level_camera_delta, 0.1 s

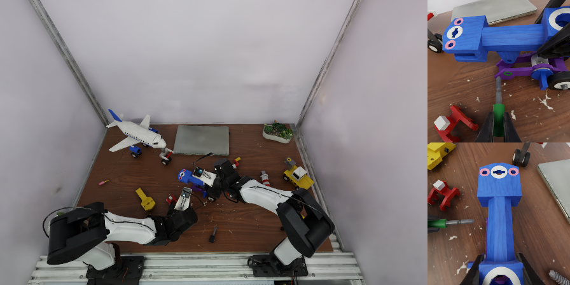R -33 802 421, -61 69 39, 37 -18 91, 36. L -114 838 353, 15 51 85, 96 14 -25, 12. Camera 896, 0 78 63, 100 -1 0

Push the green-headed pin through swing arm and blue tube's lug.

R498507501499500501485 L500500500499500500488
